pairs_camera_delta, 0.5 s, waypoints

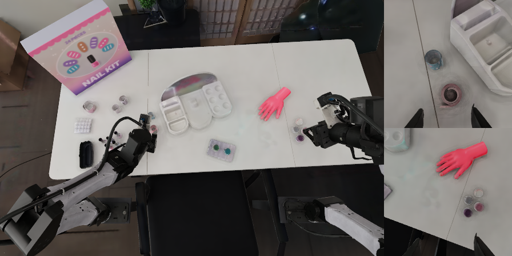R 390 0 699, -19 -15 97, 92 -37 12, 54. L -172 15 878, 16 -47 87, 97 22 -6, 47. Camera 898, -1 -31 -95

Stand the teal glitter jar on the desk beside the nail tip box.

R: position x=-129 y=+53 z=+74 rotation rx=+0.3 ry=-9.7 rz=-28.9 grip=-1 | L: position x=+6 y=-13 z=-22 rotation rx=+1.9 ry=+1.5 rz=-0.5 grip=+1
